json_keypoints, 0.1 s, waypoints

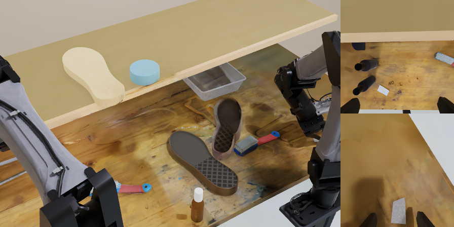R 181 -488 36, -27 -53 -81, -89 46 -1, 48. L 272 360 310, 44 1 -90, 1 -100 -1, 92. Camera -364 356 854, 66 -39 -64, -51 -86 0
{"right": {"points": [213.5, -424.4, 132.4, 211.6, -503.4, 35.9, 151.2, -471.8, 35.3]}, "left": {"points": [218.5, 358.6, 418.1, 272.2, 304.1, 310.0, 270.8, 416.1, 311.0]}}

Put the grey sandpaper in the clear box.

{"right": {"points": [211.7, -427.9, 121.4, 213.6, -505.0, 23.3, 152.8, -474.1, 21.6]}}
